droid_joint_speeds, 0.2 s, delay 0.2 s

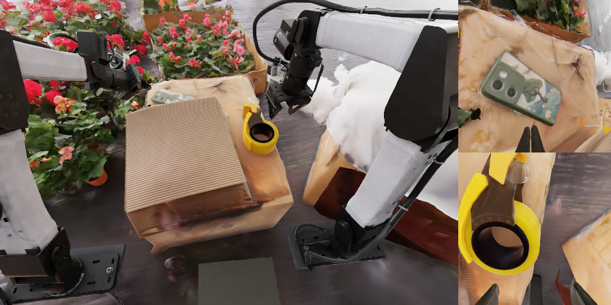R joints 14 106 90 -70 0 0, 348 -224 368, 6 2 -100, 23 -97 -1, 58. L joints -4 122 85 -10 30 -28, 536 186 328, 56 -54 -63, -1 -77 64, 0. Camera -77 -1 790, 57 -11 -82, -11 -99 5

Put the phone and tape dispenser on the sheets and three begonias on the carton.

[0.00, 0.00, 0.00, 0.00, 0.00, 0.00, 0.37, 0.02, 0.21, -0.06, 0.22, 0.03, 0.02, 1.00]
